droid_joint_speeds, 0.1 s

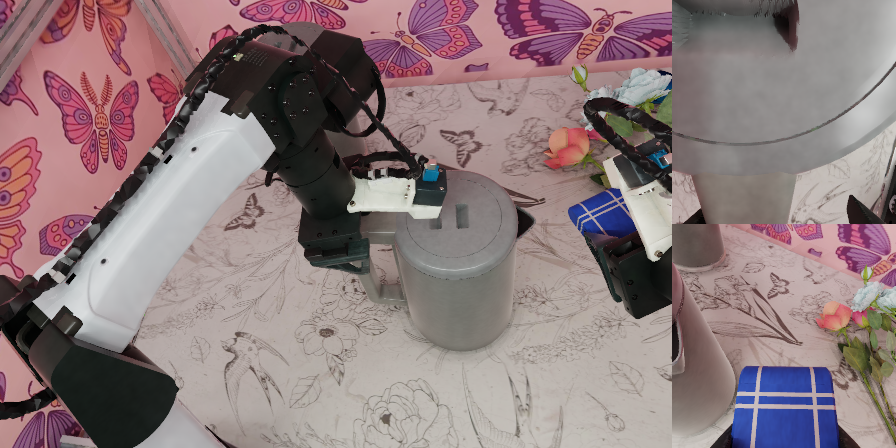R joints 36 58 49 -25 9 0, 285 -131 221, 75 35 -56, 48 -88 9, 51. L joints -28 100 106 -93 10 57, 269 131 220, -4 -18 -98, -100 -8 5, 70. Camera -2 4 700, 50 27 -82, 14 -96 -23

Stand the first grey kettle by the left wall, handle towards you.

[0.00, 0.00, 0.00, 0.00, 0.00, 0.00, 0.89, -0.01, 0.00, -0.02, 0.03, -0.01, 0.00, 0.23]
